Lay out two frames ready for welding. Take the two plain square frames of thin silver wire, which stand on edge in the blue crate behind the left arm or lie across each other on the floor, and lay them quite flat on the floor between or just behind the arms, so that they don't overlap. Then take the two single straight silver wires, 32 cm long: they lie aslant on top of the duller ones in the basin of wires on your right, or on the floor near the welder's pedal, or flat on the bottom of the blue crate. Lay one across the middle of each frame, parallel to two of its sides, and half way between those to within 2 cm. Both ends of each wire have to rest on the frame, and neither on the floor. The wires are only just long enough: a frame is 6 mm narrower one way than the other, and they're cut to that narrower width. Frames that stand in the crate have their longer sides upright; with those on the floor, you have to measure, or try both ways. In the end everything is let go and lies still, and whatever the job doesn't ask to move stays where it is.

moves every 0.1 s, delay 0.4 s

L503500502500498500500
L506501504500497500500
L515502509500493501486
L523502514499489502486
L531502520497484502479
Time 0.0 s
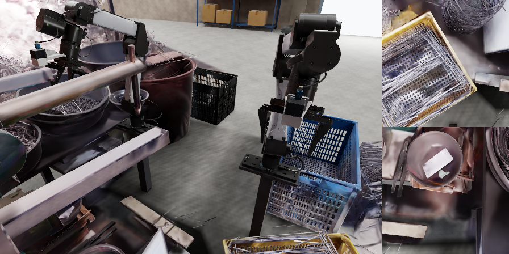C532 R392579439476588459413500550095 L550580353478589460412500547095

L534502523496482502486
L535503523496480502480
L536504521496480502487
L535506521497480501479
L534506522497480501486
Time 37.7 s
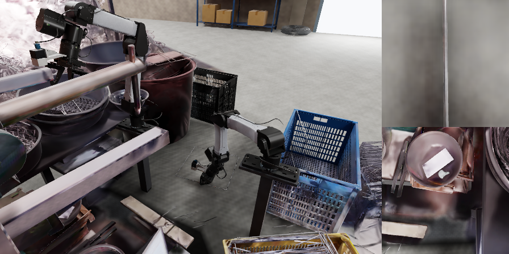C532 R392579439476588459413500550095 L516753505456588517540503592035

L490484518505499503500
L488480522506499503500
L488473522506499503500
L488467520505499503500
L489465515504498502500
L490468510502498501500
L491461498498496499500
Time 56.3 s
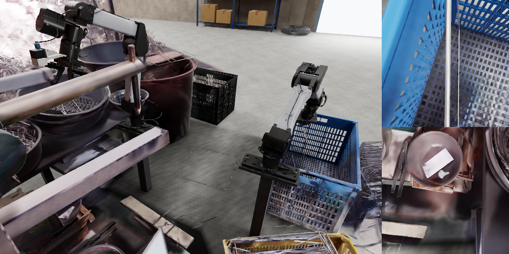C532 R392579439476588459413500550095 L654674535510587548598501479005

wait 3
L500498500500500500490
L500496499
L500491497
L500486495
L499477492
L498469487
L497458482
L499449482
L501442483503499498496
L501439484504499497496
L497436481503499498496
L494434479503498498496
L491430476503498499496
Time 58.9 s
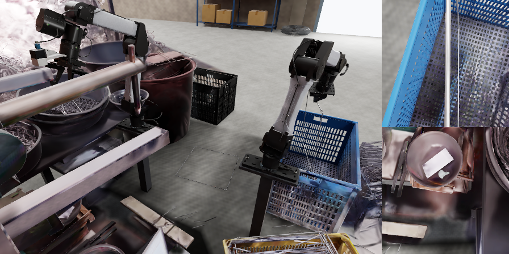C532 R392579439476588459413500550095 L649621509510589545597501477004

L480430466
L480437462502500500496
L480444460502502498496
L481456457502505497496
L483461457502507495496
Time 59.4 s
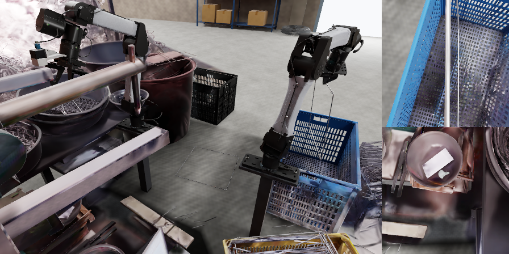C532 R392579439476588459413500550095 L648594499512588546597499476004

L487466456503510493496
L489473455503512493496
L490481453502514495496
L492485454502516497496
L492488454503516497496
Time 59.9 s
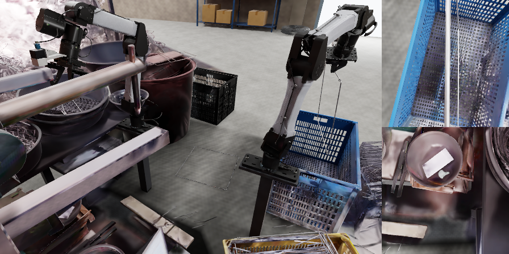C532 R392579439476588459413500550095 L645579484519587547595497469004

L491491455503516498496
L489492455504516497496
L489492457504516497496
L488493458504515496496
L489494459505515496496
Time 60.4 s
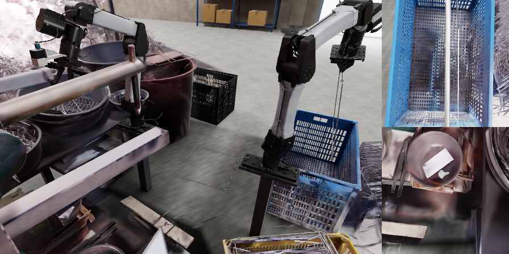C532 R392579439476588459413500550095 L642575465529586542587495450004

L488496460504514496496
L488497461504514495496
L487497463503513495496
L487499463502512494496
L487499464501511494496
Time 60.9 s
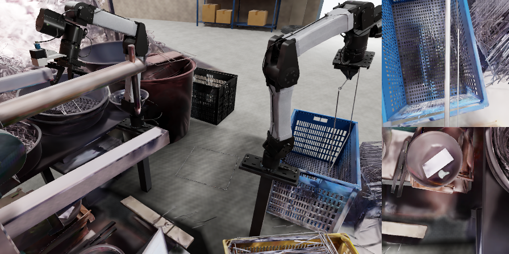C532 R392579439476588459413500550095 L639575446540585535572495431004

L486501465500511494496
L486502466499511494496
L485504466499511494496
L485504466498511494496
L486504466498511494496
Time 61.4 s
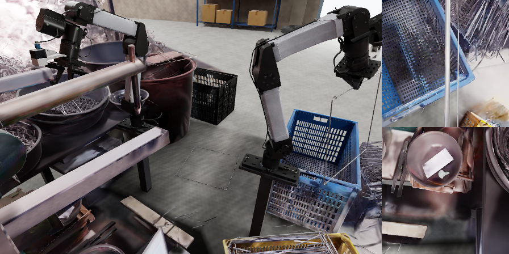C532 R392579439476588459413500550095 L634577428549583525554494416004

L485505468498511495496
L485506469498512496496
L483508470498513496496
L482508471499514497496
L480508471499515497496
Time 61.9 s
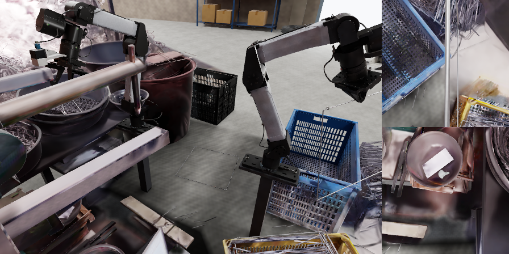C532 R392579439476588459413500550095 L628581411554583511532492406004

L480508472500515497496
L478509474500516497496
L477509476500517497496
L475508478500518496496
L474507478500519496496
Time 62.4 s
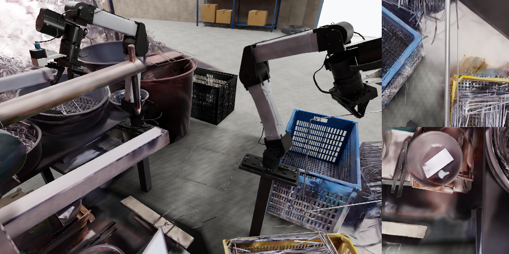C532 R392579439476588459413500550095 L619586396553584496506492400004

L472506479500520497496
L472506480499519497496
L470505483499520498496
L468505485498520498496
L467503487497520499496
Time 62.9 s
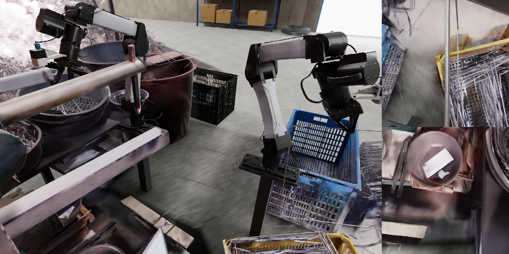C532 R392579439476588459413500550095 L606591384549585482473495404004

L465503488497520500496
L464502491496519501496
L462502493496519502496
L464502497495517503496
L468501500495515503496
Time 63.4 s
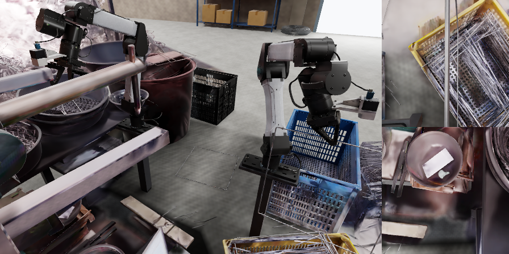C532 R392579439476588459413500550095 L590594376539586468442496418004

L474501501496512504496
L485500501496506503496
L489500502497504503496
L489499502496504503496
L487499502496505503496
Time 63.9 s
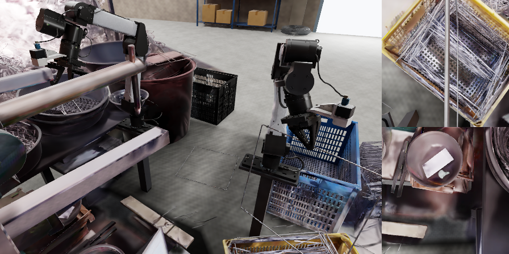C532 R392579439476588459413500550095 L575595374526587457422493438004

L489500503497505503496
L491500502497504503496
L493500502497503502496
L493499502497503502496
L492499502497503503496
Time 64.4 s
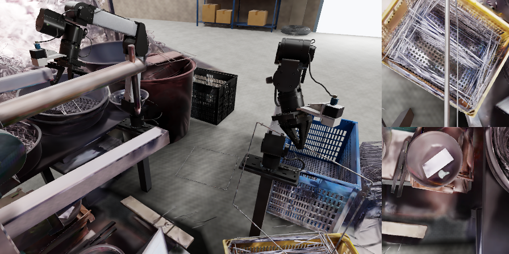C532 R392579439476588459413500550095 L570595375520586454417490445004

L494499502497502503496
L496499501497501502496
L499499501497500502496
L500499501497499502496
L501499500497499501496
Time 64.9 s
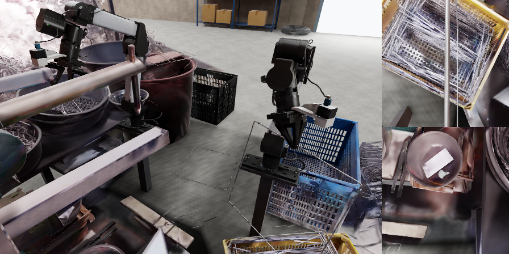C532 R392579439476588459413500550095 L567595376516587453414489450004

L501499500497499501496
L501499500497499501496
L501498499
L501499499
L500499498
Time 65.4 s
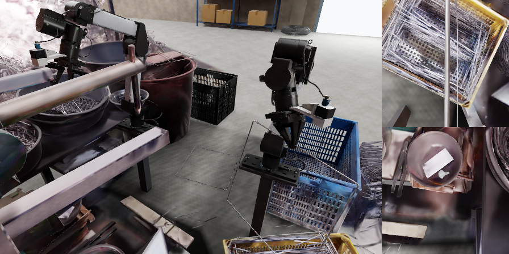C532 R392579439476588459413500550095 L566596376515587452414487451004

hold
hold
hold
hold
hold
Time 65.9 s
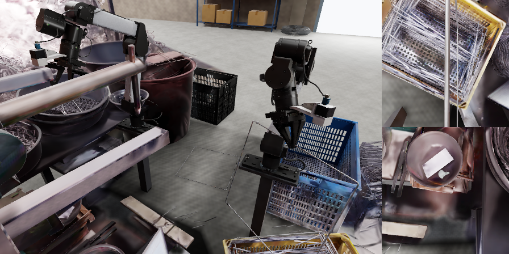C532 R392579439476588459413500550095 L566595376514586451414485451004

hold
hold
hold
L497500502500502501496
L494500503500504501496
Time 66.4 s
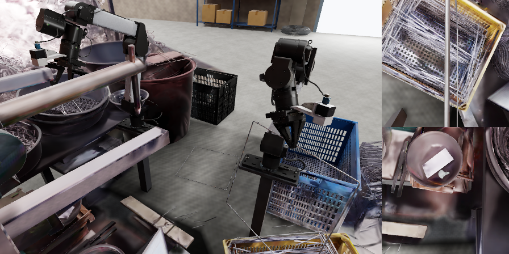C532 R392579439476588459413500550095 L566595376514585450414485451004

L486501508500509502496
L479502513500514504496
L473503520501518505496
L470505525503521506496
L468507529506522507496
L470508532509522507496
L471510535510522505496
L471511536510522504496
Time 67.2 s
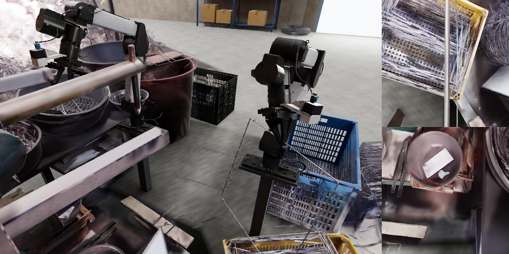C532 R392579439476588459413500550095 L557595380500585447406482470004

L472514537509522502496
L475516535507521500496
L477519534505519496496
L478520533504518494496
L481522531501516492496
